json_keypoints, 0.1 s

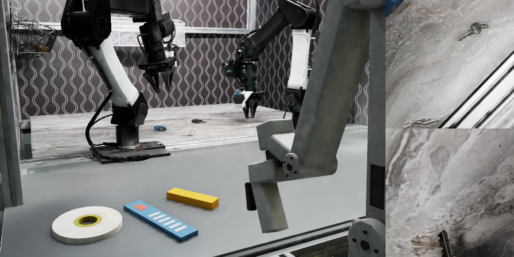R 217 -238 35, -4 -4 -100, 84 54 -6, 20. L 98 162 164, 11 -26 -96, -72 -69 10, 37. Camera -944 541 271, 89 -41 -21, -42 -91 0
{"right": {"points": [222.3, -233.7, 154.7, 200.4, -249.3, 36.1, 234.1, -227.4, 33.8]}, "left": {"points": [84.4, 192.9, 279.7, 77.6, 142.5, 167.3, 118.4, 181.8, 161.6]}}

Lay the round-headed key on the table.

{"right": {"points": [218.0, -240.0, 158.5, 207.7, -245.1, 38.6, 225.6, -236.1, 38.4]}, "left": {"points": [82.8, 193.0, 284.8, 77.2, 138.0, 174.6, 118.2, 175.8, 168.0]}}
